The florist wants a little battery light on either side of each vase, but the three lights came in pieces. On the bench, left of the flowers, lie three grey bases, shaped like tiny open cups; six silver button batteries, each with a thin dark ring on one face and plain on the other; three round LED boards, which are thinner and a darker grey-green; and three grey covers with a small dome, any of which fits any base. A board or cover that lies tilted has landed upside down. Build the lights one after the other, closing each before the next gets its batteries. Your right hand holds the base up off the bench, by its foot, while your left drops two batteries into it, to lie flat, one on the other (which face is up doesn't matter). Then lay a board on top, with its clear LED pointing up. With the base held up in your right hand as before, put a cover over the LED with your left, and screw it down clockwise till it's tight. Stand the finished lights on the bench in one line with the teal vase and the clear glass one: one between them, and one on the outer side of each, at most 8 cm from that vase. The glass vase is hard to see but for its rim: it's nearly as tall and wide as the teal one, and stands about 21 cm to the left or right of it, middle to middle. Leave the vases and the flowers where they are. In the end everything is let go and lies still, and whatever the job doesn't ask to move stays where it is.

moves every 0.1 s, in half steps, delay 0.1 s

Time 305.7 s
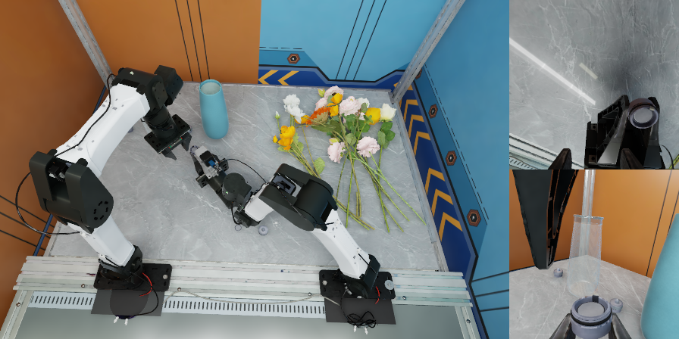C559 R464678374439485578579489560026 L454667361514599500572489569037

R560498565500516500490
R564496563500518500490 L500504503
R567494563500518500490 L500506503
R545494540500512500490 L500504503
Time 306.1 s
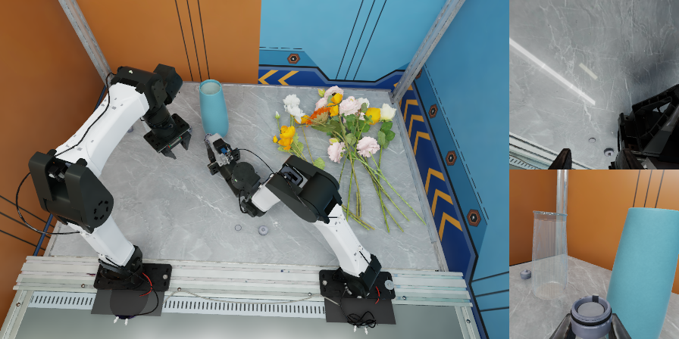C559 R474678385447485584585489551026 L454666361514599500572490569037

R548490534500512500490 L519512482
R557484535500512500490 L540520463500500503500
R572478542500516500490 L554530447
R562478532500512500490 L544518456
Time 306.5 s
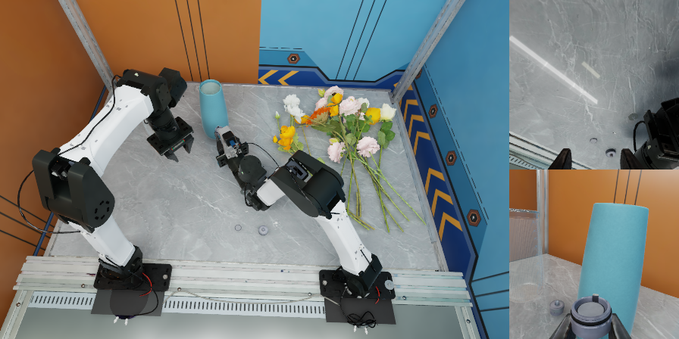C559 R481679392453485587588488545026 L458671357512599496574494567037

R565466529501512501490 L541510462507494502500
R566458527501512501490 L544512462510492502500
R575456531501516501490 L552522447507492505500
R559464522501512501490 L541514459506494503500
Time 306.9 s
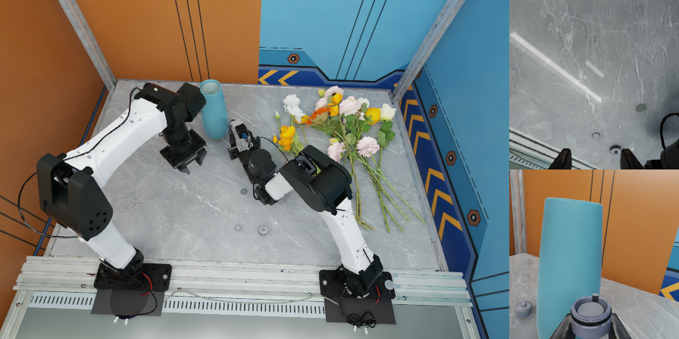C559 R492676398461485591592489538026 L466674349510599496575495566037

R561470522500512500490 L538514465507492502500
R567474520499512499490 L541516462508490503500
R581470526499516499490 L549524447507492505500
R564468519500512500490 L560526439507494505500
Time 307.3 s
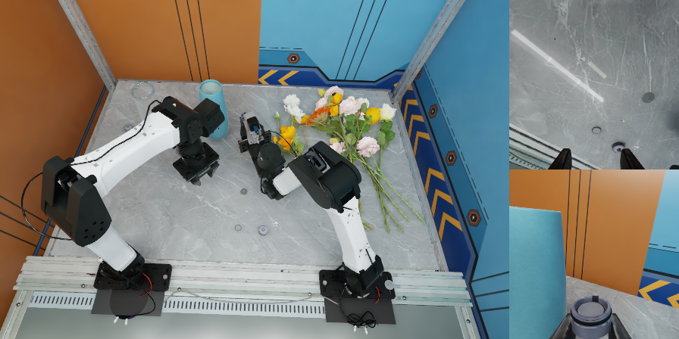C559 R502674402468485593595489531026 L474677342507600497575497566037

R535474508500506500490 L559526443507490505500
R510486496 L554526447507488505500
R500490492 L553532448507488505500
R502490490 L553540448504488507500
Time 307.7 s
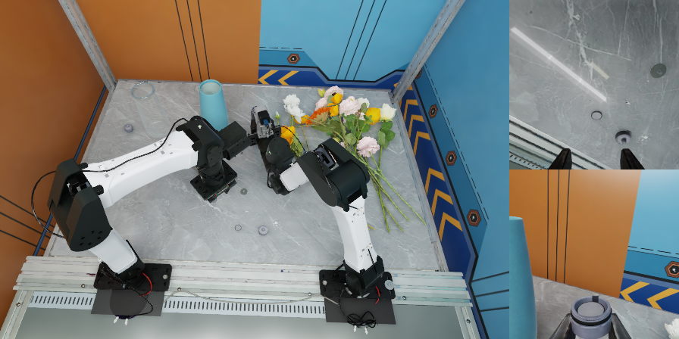C559 R507672405472484595596489527026 L485681331505600499576497565037

R502490490 L550548448503488509500
R500488492 L541560459501488507500
R499490496 L528564469503488506500
R497496497 L519562479503490506500
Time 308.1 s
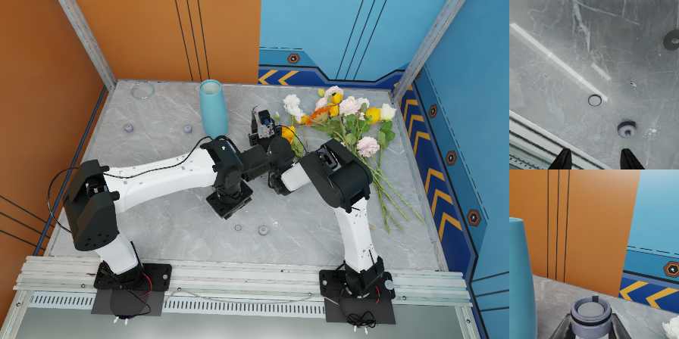C559 R508670404472484595596489527026 L492689324502600499574500567037

R497502497 L518554484504492504500
R496504498 L512536489504494502500
R496500498 L505532493
L499532496
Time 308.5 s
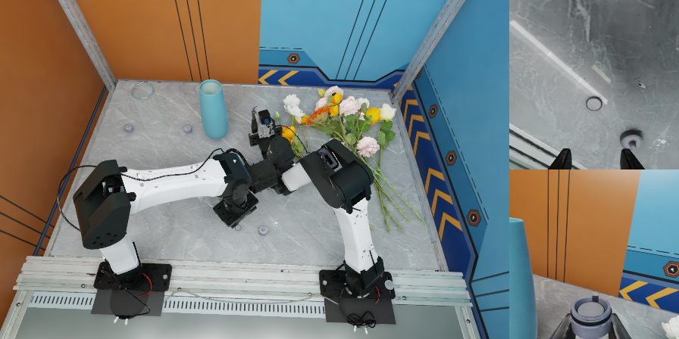C559 R507671404471485595596489527026 L494693323502600499573499568037

L496534496
L495534494
L497532494
L497532494
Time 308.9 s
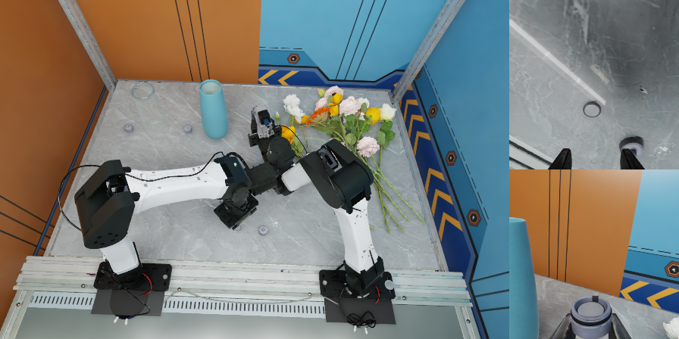C559 R507671404471485594595488528026 L494696323502600500573499568037

L496532493
L493528493
L493522493
L495516494
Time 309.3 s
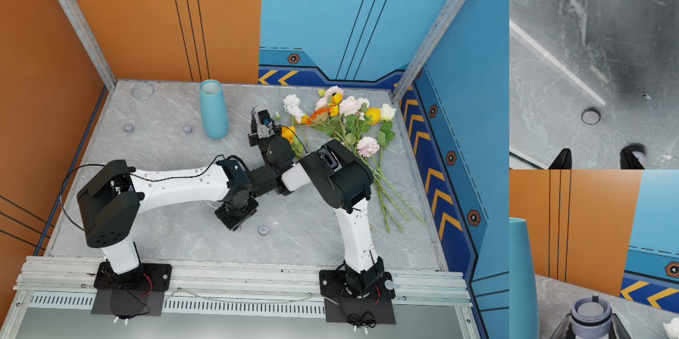C559 R507671404471485594595488528026 L495699323502600500573498569037

L493514493
L492514491
L492514491
L493510493
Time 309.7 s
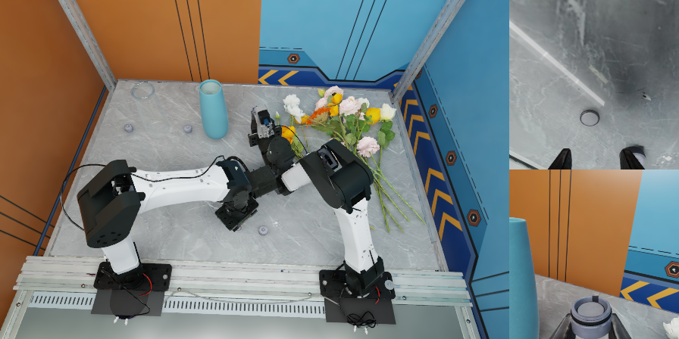C559 R507671404471485594595488528026 L494700323502600500573499569037

L496506496
hold
hold
hold
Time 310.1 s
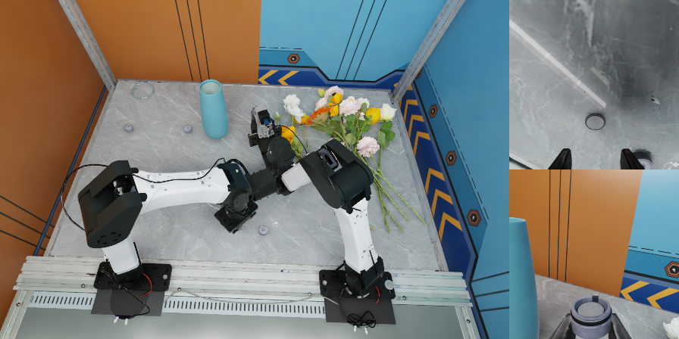C559 R507671404471485594595488528026 L494701322501600500572499569037

hold
L500514500
L500524500
L500532500
L503524503
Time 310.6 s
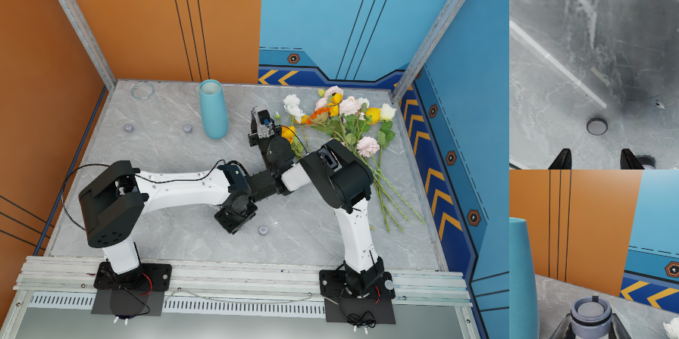C559 R507671404471485594595488528026 L493704322500600500572500569037

L506518503
L507514505
L503518503
L503520503
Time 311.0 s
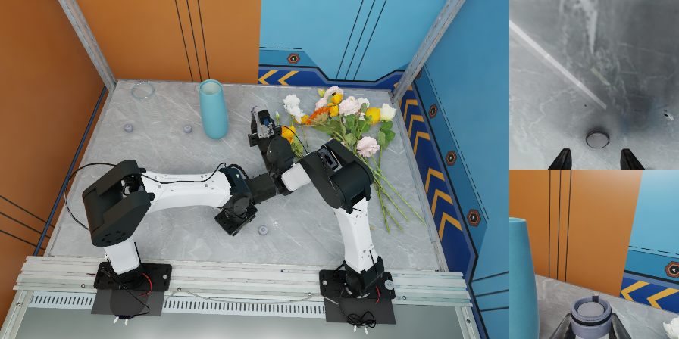C559 R507671404471485594595488528026 L494706322500600500572500569037

L503520503
L504516504
L503510503
L503506503
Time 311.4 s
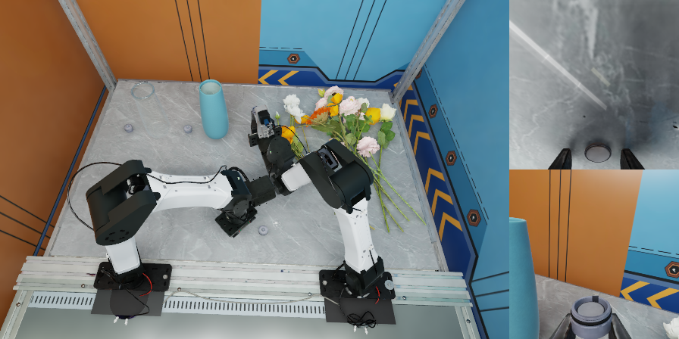C559 R507671404471485594595488528026 L494709322500600500572500569037

hold
hold
hold
hold
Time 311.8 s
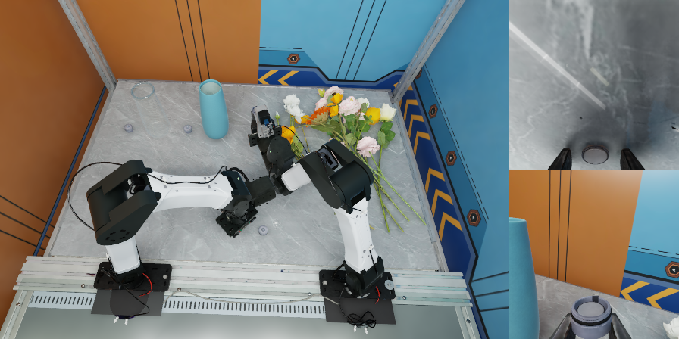C559 R507671404471485594595488528026 L494709323501600501572499569037

hold
L499500501499500501473
L499500501499500501473
L500500503500500500486
L501500501500500500493
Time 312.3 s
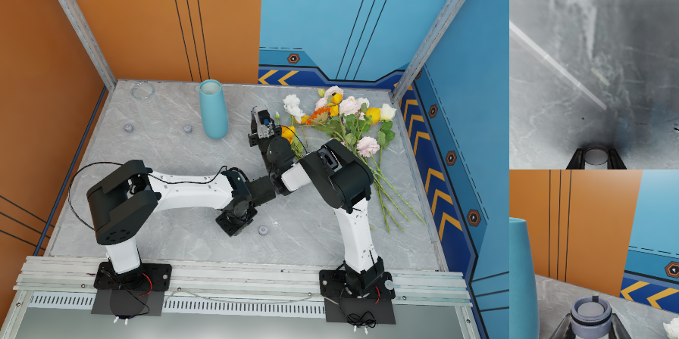C559 R507671404471485594595489528026 L494709322500600500572500569018

L501500501500500500493
L501500501500502500493
hold
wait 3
L498470504
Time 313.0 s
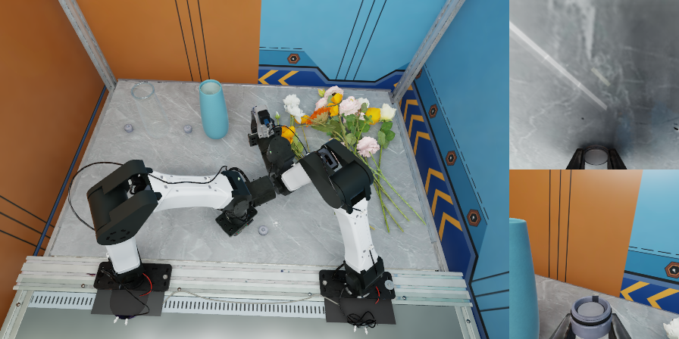C559 R507671404471485594595489528026 L494709322500600500573500569018

L494442508
L488414511500500497490
L487422509
L470420517500498494490
